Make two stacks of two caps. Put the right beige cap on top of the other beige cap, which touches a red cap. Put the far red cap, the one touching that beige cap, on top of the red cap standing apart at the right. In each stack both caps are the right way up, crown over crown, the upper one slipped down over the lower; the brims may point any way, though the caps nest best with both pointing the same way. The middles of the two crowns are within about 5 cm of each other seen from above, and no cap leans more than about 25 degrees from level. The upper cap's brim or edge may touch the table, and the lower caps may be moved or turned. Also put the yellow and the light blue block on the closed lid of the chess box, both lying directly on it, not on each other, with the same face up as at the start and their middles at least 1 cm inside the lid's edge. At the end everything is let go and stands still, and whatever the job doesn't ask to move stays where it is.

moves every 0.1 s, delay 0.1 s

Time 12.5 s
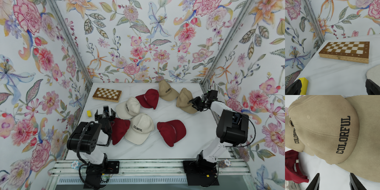C550 R602701392468572562556567451044 L430692377471510595593524526094

R518488493512500521500
R516495494512499520500
R515504493510499519500
R507504496508498515500
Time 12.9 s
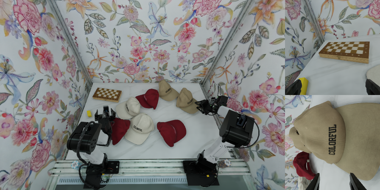C550 R611701388461560569542579455044 L430692377471510595593524526094

R505504496507498514500
R505500498508498512500
R507502498507498512500
R505502497505498510500
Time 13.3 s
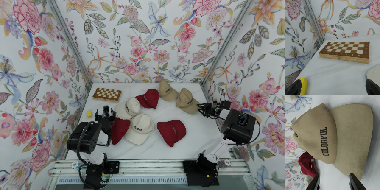C550 R615705387456554572533584458044 L430692377471510595593524526094

R503500498505498509500
R501498498505498508500
R502499498505498508500
R502501497504498508500
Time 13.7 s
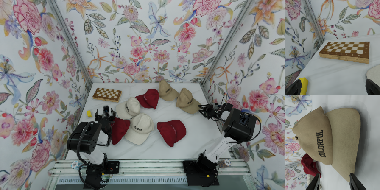C550 R617707386454550574529587459044 L430692377471510595593524526094

R501501497504498508500
R501500497504498508500
R501500497504498508500
R500498498503498507500
